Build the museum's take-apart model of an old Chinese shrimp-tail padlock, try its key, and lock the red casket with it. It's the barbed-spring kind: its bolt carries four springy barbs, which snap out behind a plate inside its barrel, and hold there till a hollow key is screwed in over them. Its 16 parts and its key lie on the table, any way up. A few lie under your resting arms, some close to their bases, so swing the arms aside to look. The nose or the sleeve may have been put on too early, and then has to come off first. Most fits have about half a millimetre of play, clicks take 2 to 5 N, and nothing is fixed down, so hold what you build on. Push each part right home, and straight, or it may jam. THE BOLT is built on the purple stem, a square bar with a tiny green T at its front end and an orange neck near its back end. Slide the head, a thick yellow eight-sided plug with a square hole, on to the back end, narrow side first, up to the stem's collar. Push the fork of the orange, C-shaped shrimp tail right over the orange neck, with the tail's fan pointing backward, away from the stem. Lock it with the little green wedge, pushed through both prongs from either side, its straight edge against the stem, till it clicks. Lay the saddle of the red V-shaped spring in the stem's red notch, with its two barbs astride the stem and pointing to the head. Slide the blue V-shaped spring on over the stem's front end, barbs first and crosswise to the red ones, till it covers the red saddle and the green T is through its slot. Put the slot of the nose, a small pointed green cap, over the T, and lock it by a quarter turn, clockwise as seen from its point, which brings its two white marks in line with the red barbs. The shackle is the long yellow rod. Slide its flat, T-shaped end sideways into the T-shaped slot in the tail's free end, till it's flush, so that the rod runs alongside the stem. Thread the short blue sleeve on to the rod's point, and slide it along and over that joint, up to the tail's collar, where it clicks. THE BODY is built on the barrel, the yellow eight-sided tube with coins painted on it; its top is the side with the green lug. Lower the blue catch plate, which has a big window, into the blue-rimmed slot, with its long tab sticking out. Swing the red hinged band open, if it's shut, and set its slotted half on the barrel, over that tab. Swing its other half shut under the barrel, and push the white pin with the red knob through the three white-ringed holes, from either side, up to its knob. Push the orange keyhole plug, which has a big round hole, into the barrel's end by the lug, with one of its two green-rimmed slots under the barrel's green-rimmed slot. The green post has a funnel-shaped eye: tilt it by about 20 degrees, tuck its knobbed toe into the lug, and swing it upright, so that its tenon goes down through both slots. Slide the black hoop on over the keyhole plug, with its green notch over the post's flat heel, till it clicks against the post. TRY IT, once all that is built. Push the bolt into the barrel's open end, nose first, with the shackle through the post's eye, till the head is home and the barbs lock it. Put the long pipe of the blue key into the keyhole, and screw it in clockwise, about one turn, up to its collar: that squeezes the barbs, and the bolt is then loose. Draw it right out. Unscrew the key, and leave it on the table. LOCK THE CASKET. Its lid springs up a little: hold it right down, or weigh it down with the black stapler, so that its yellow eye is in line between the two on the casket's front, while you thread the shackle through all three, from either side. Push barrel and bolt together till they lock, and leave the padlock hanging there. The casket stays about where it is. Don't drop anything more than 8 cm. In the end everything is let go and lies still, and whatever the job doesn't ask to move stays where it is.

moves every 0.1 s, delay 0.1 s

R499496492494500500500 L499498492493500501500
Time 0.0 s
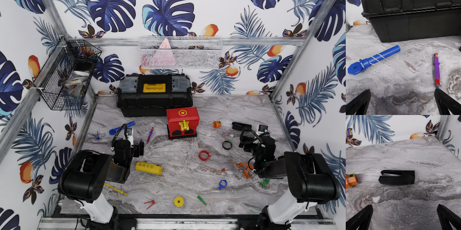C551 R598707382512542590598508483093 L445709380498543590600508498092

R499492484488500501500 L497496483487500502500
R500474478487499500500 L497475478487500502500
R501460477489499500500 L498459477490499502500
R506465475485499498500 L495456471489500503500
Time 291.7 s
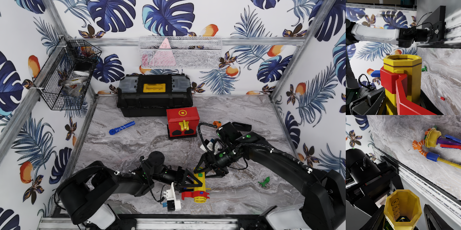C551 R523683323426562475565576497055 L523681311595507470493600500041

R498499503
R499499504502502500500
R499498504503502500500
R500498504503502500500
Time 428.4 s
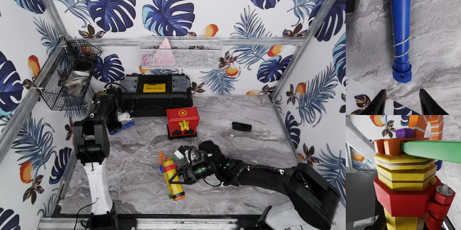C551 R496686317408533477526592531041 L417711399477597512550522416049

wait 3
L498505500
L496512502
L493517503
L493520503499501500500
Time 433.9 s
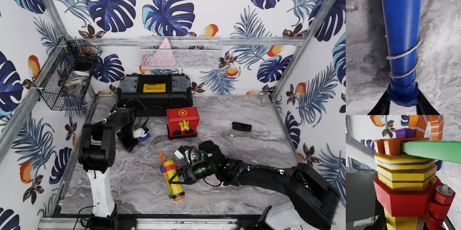C551 R496686317408533477526592531041 L440720373487599492564502423036

L504499500
hold
hold
hold
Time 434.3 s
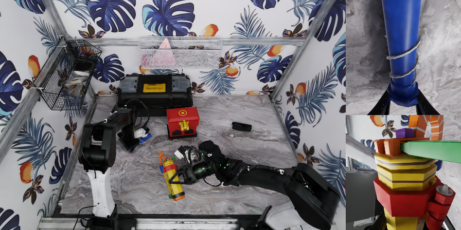C551 R496686317408533477526592531041 L442720372488599492564501424036

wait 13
L500500500
L500502500
L500504500
L500505500
L500504501
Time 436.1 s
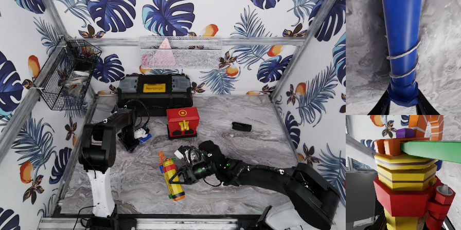C551 R496686317408533477526592531041 L442720372488599492565501424036

L500503501
L500502501
L500502500
L499502500
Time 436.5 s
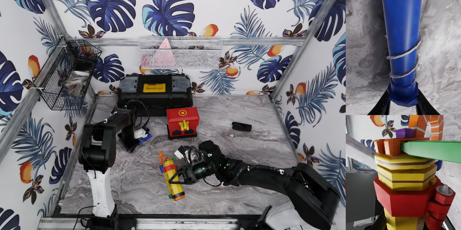C551 R496686317408533477526592531041 L442721372488599492565502424036

L500502500
L500502500
L499502500
L499502499
L500502500
L500502499
L499502499
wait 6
L500501500499500500514
L500501500499500500514
L500501500499500500513
hold
hold
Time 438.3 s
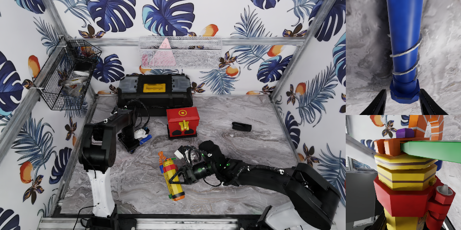C551 R496686317408533477526592531041 L442721372488599492565502424048

hold
hold
hold
hold
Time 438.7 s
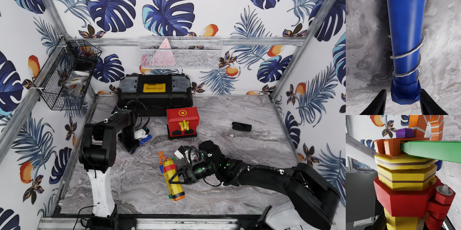C551 R496686317408533477526592531041 L442721372488599492565501424048

hold
hold
hold
hold
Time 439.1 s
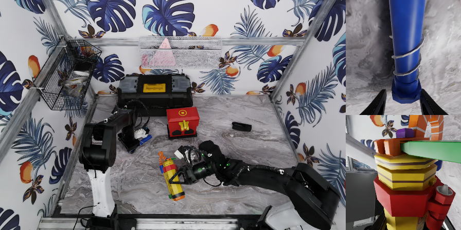C551 R496686317408533477526592531041 L442721372488599492565501424048

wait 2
L500499500505500495500
L500498500509500490500
L502497499516501483500
L501490504523500477500
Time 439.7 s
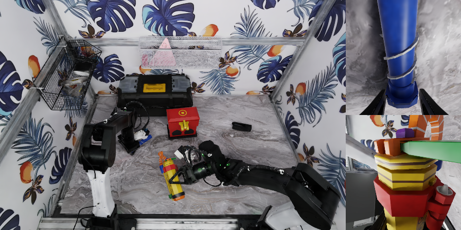C551 R496686317408533477526592531041 L442723370492599492564499423048

L503485511530500472500
L507484517534500468500
L509486518536501466500
L511486520537502466500
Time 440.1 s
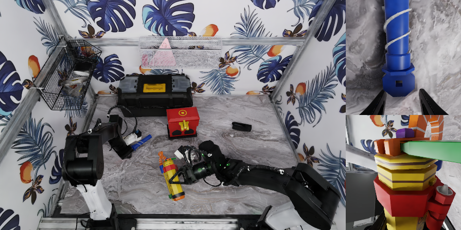C551 R496686317408533477526592531041 L439723367517598512568497426048

L512484521537503467500
L512480522538504469500
L511479520536504472500
L510480517534504474500
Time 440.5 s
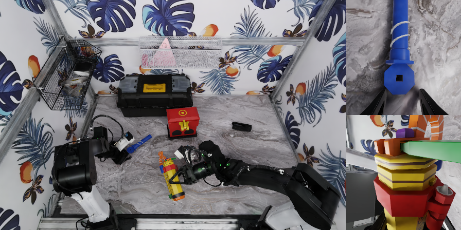C551 R496686317408533477526592531041 L440723367544582536569494428048

L509480515530504479500
L507481514526504482500
L506483511520503488500
L505484509515503492500
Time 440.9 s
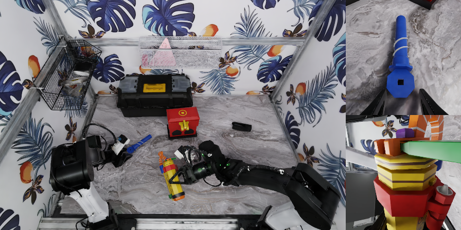C551 R496686317408533477526592531041 L441722369559563551568496427048

L505486506510502495500
L504489504507501496500
L503492502505501496500
L503493501505501497500
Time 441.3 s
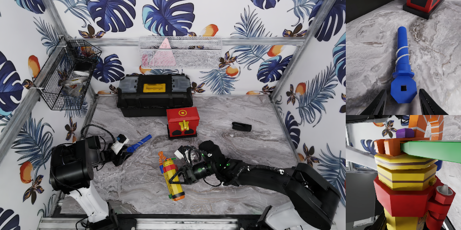C551 R496686317408533477526592531041 L442720371561557555567499426048

L502494500504501497500
L501496500
L500497500
hold
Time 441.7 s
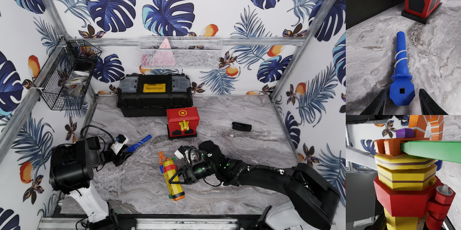C551 R496686317408533477526592531041 L442719371564553556566499425048

hold
hold
hold
L499501501500498502500
L498503501499497502500
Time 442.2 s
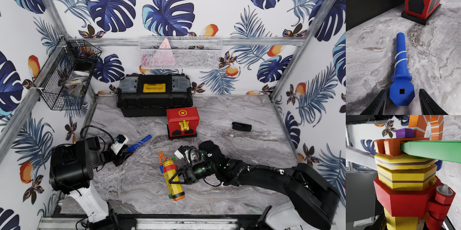C551 R496686317408533477526592531041 L443719371564553556566500425048

L500505503500497502500
L501506506500497503500
L502508507500498503500
L502510507499498503500
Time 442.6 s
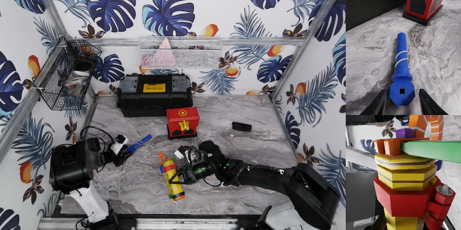C551 R496686317408533477526592531041 L443719371563552558568500427048

L504513506499499503500
L504513506498499503500
L502511505499499503500
L500508504499498503500
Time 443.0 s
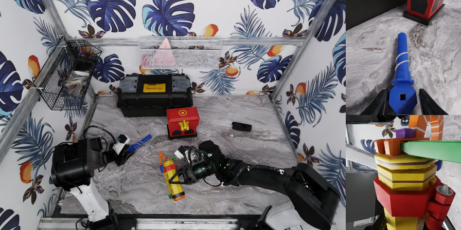C551 R496686317408533477526592531041 L444720372563552558568500427048

L499507503499498503500
L499507502498499503500
L500507501498499503500
L500507501498499503500
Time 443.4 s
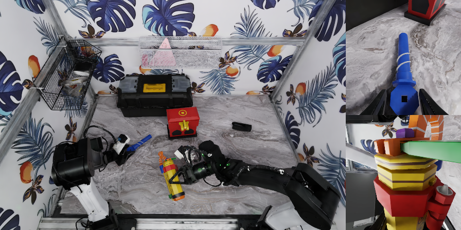C551 R496686317408533477526592531041 L444721373562552559568500427048

L500506501
L499504501
L499502501
hold
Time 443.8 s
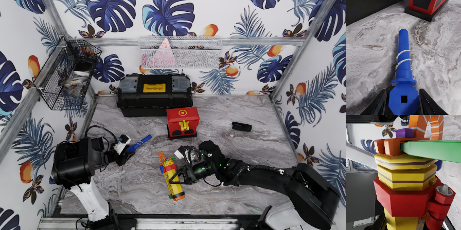C551 R496686317408533477526592531041 L444722373561554558569501427048

hold
hold
hold
L500499501500500499460
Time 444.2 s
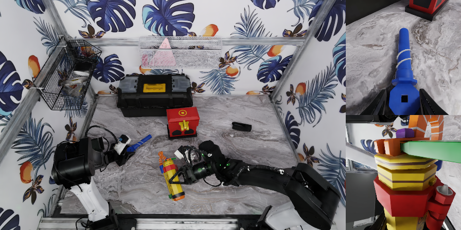C551 R496686317408533477526592531041 L444723373560555558569501428048

L500499501500500499460
L500499501501500500465
L500499501501500500465
L500499501501500500465
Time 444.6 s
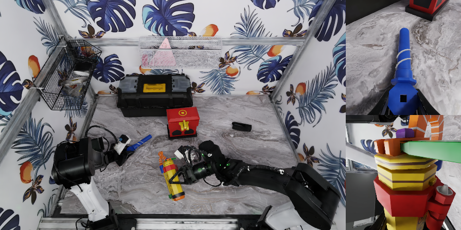C551 R496686317408533477526592531041 L444723373560554558569500428036

hold
hold
hold
hold
hold
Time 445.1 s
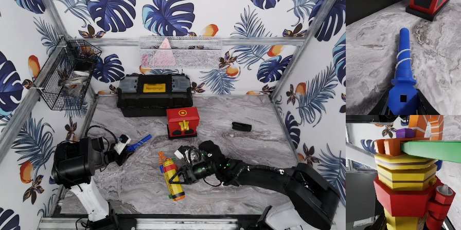C551 R496686317408533477526592531041 L444723373560554559569501428036

hold
R504502509498507498490 L499488496494497500490
R508503517496514496490 L498477493487493500490
R512505525493521493490 L506456502488488505490
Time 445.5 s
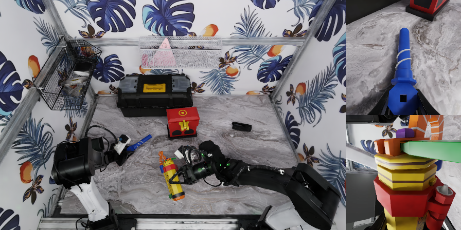C551 R496686318408534479527592530041 L444722373560556558570499429036

R513507529492524492490 L513441512492485510490
R517508533491527493490 L524434511496483510490
R521510533491528493490 L525436505497480509490
R524509532491528494490 L521438496498477505490
